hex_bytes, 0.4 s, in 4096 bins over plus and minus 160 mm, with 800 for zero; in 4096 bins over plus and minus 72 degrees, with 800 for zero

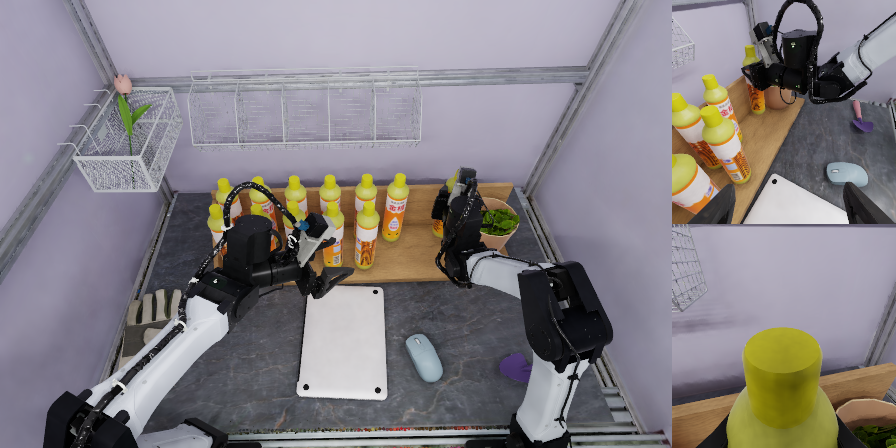R 292 680 673, 20 8 98, 98 2 -20, 46. L 3 606 418, 86 30 41, 43 -1 -90, 76. Camera 898, 0 77 64, 100 0 0

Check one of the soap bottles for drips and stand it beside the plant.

7347F982D7FB8007FCFED8067FA7FF8068018022F0
